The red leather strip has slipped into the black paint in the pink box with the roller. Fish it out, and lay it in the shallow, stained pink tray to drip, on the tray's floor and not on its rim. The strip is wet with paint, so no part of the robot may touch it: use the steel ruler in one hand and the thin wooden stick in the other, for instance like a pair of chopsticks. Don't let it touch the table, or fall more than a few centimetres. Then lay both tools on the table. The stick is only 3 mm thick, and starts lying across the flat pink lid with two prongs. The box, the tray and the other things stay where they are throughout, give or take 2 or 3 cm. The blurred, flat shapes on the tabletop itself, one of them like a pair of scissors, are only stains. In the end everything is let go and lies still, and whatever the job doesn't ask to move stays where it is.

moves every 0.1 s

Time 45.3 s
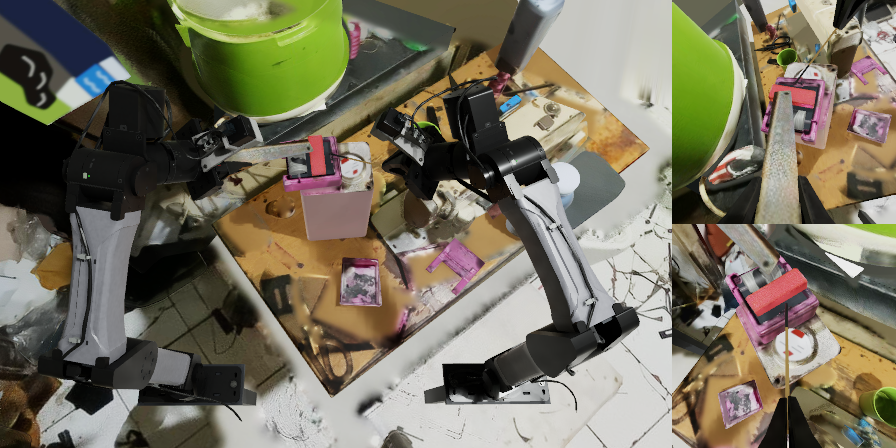C569 R519686348434569530542501591002 L464671344561566543535526410026

L499520502490498510490
L501519502491498510490
L501518501491499509490
L500518501491498508490
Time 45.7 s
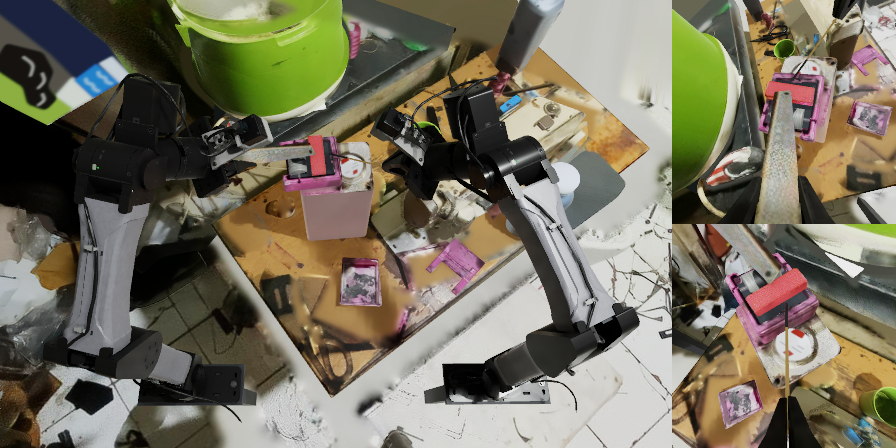C569 R519686348434569530542501591002 L466672345557571541532527409026

L498517502492498507490
L497518501492498506490
L496517501492498504490
L496516501492498504490
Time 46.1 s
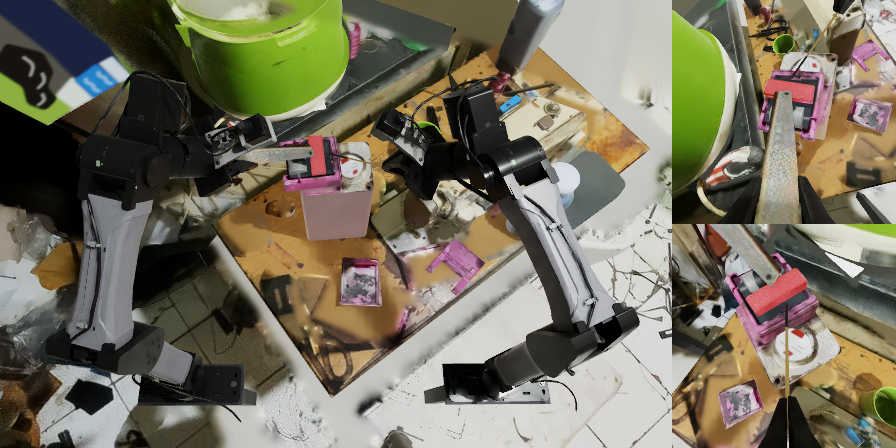C569 R519686348434569530542501591002 L466672345555573541532527409026

L496515501493498503490
L496515501493498503490
L496515501493498503490
L496515501493498503490
L497515501493498503490
L496515501493498503490
L496515501493498503490
L496515501493498503490
L497515501493498503490
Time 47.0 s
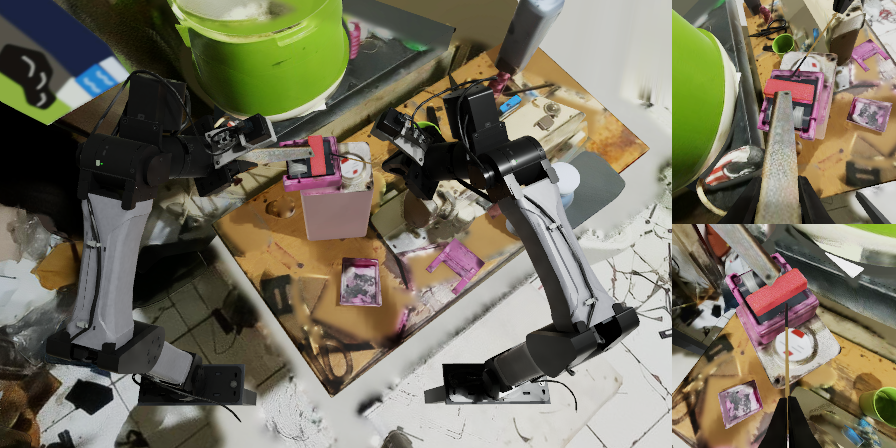C569 R519686348434569530542501591002 L466673344555573540532526409026

L492511500495496503490
L487506499497495502490
L488505499497495502490
L489505499497496502490
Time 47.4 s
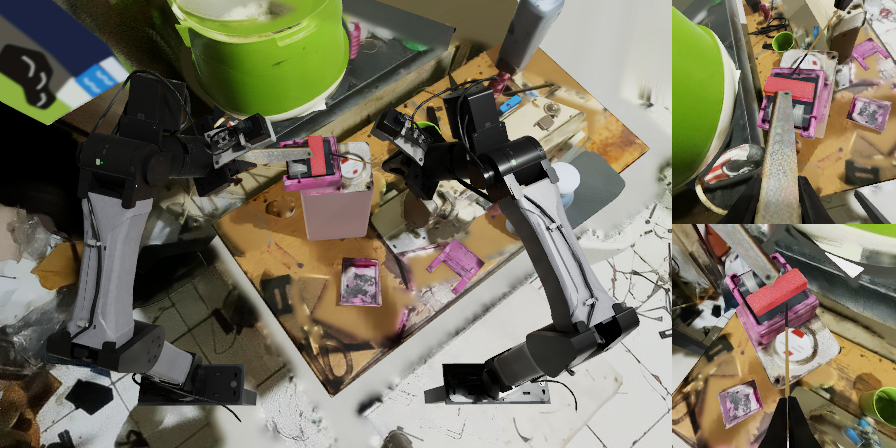C569 R519686348434569530542501591002 L466673345555573540532526409026

L490506498497496502490
L491506498497496502490
L491506498497497502490
L491506498497497502490
L491506498497497502490
L492506498497497502490
L492506497497497502490
L493506497497497502490
L493506497497497502490
L493506497497497502490
L493506497497497502490
L493506497497497502490
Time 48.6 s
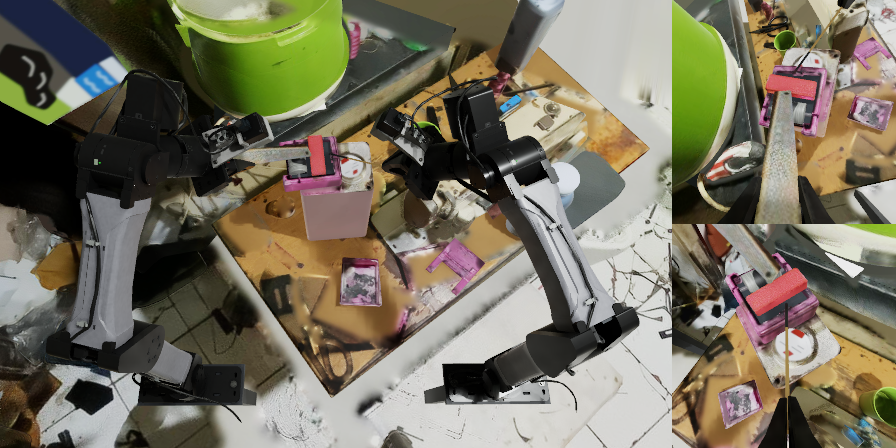C569 R519686348434569530542501591002 L465673345554573541533526409026

L494506497497497502490
L496506498497498502490
L499503499
hold
